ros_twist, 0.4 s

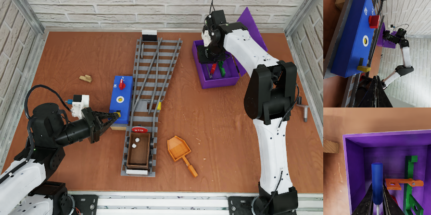R 554 -172 24, 33 10 -94, 14 -99 -6, 16. L 250 153 128, 52 -80 -30, 18 -25 95, 0. Camera -6 6 716, 44 0 -90, 1 -100 0

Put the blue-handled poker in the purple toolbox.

right_twist: {linear: {x: 0.000, y: 0.002, z: -0.001}, angular: {x: 0.00, y: -0.01, z: 0.00}}
right_gripper: {position: 0.031}
left_twist: {linear: {x: 0.000, y: 0.000, z: 0.000}, angular: {x: 0.00, y: 0.00, z: 0.00}}
left_gripper: {position: 0.000}
